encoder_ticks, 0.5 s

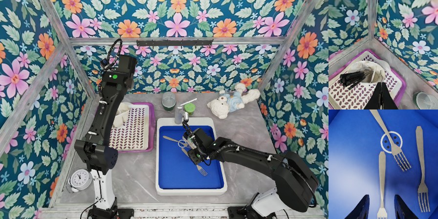R joints 43 88 53 -31 3 7, 260 -74 70, 33 24 -91, 58 -81 0, 37. L joints -13 115 135 -69 -37 -46, 489 289 340, 65 46 -61, 66 -74 15, 2. Camera -109 70 892, 63 0 -78, -1 -100 -1
2539,3047,2657,1701,2081,2128,37,1895,3352,3581,1264,1629,1525,2

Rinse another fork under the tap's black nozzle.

2538,3051,2637,1725,2080,2127,38,1919,3354,3537,1292,1677,1529,1
